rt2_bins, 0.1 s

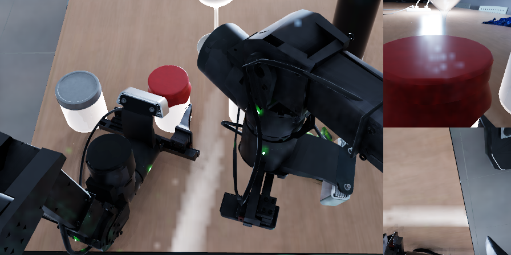R 314 -32 145, 2 7 -100, -97 24 -1, 86. L 520 96 44, 93 -37 -4, -37 -93 0, 63. Camera -1 5 705, 58 6 -81, 4 -100 -5

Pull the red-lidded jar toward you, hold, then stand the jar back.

0 129 127 128 128 128 128 1 125 126 131 128 129 125 189
